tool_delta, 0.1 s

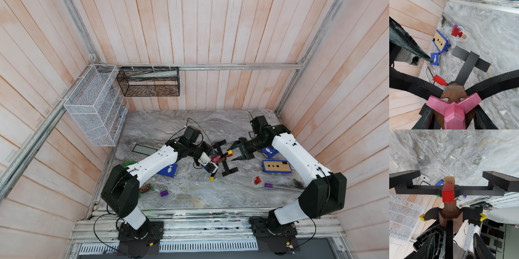R 171 674 392, -72 69 -1, 31 31 -90, 46. L 94 696 386, 82 57 3, -49 73 -47, 45. Camera 880, 0 78 63, 100 0 0

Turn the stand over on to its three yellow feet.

R500500500500500500501 L509491495504503504487
